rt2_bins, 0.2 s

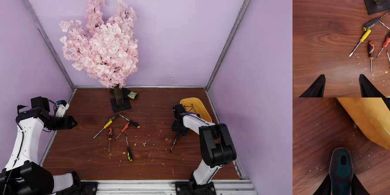R 322 -272 19, 21 -13 -97, -51 -86 0, 28. L 273 363 191, 42 -16 -89, -1 -98 18, 55. Camera -125 -54 860, 66 0 -75, 0 -100 0

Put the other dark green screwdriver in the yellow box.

0 127 125 152 128 126 136 255 128 128 128 128 128 128 93
